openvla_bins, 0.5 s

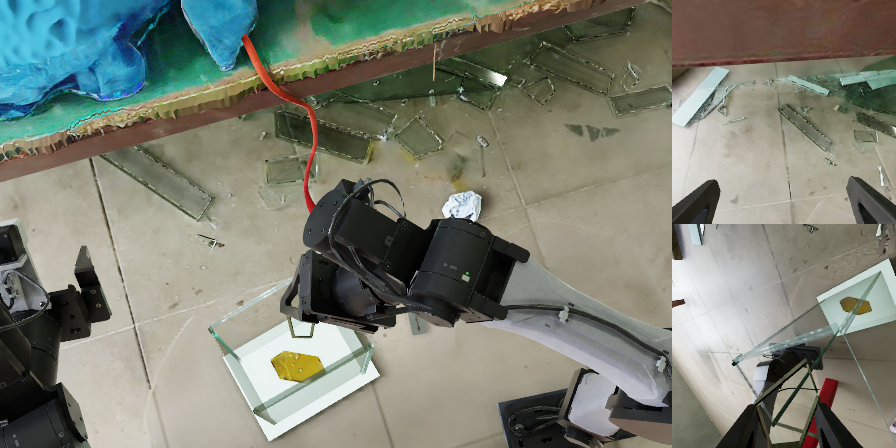R -30 86 967, -57 27 78, 82 21 53, 42. L -316 45 983, -15 -64 75, 98 -19 4, 92. Camera 1321, 0 -25 -97

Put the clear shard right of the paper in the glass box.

108 147 168 127 161 108 100 128 128 128 128 128 128 255
